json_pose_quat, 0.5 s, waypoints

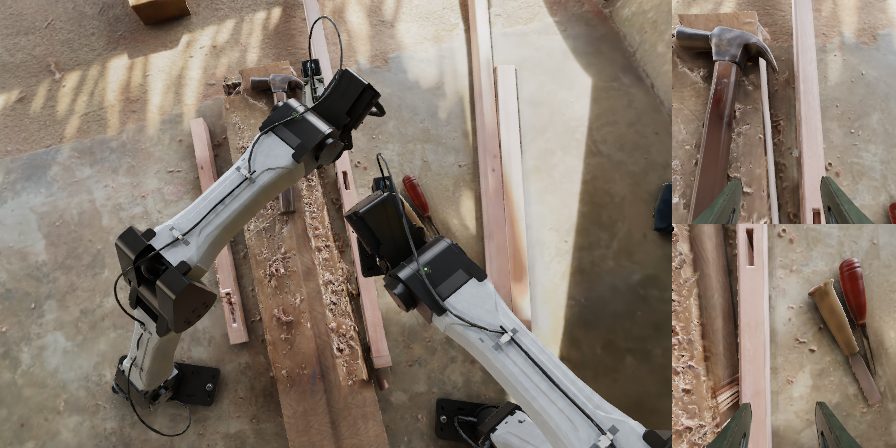R 292 -70 150, 38 10 -92, 27 -96 1, 46. L 490 71 163, 57 17 -80, 28 -96 -1, 57. Camera 148 -13 771, 26 5 -96, 12 -99 -1
{"right": {"position": [0.292, -0.070, 0.150], "rotation": [0.021, -0.971, -0.137, -0.197], "gripper": 0.046}, "left": {"position": [0.490, 0.071, 0.163], "rotation": [0.048, -0.939, -0.135, -0.312], "gripper": 0.057}}

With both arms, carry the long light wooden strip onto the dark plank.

{"right": {"position": [0.299, -0.044, 0.142], "rotation": [0.024, -0.968, -0.136, -0.211]}, "left": {"position": [0.510, 0.049, 0.140], "rotation": [0.059, -0.930, -0.137, -0.335], "gripper": 0.058}}
